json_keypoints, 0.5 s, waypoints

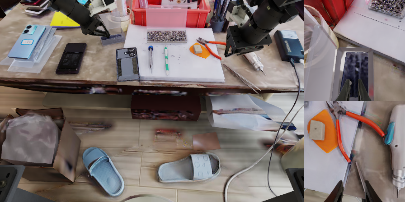R 359 -233 69, 36 8 -93, 21 -98 0, 35. L 515 178 33, 26 -57 -78, -92 -38 -3, 15. Camera -86 4 417, 60 1 -80, 1 -100 0
{"right": {"points": [316.6, -242.2, 180.4, 353.6, -206.1, 68.7, 365.3, -259.4, 68.7]}, "left": {"points": [483.8, 247.5, 126.3, 499.2, 171.8, 32.9, 531.2, 185.1, 33.7]}}

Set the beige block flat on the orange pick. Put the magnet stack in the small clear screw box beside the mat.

{"right": {"points": [277.2, -291.1, 171.5, 304.7, -250.1, 59.7, 327.3, -291.2, 59.9]}, "left": {"points": [473.8, 250.3, 192.1, 499.6, 173.6, 101.7, 531.8, 187.5, 106.0]}}
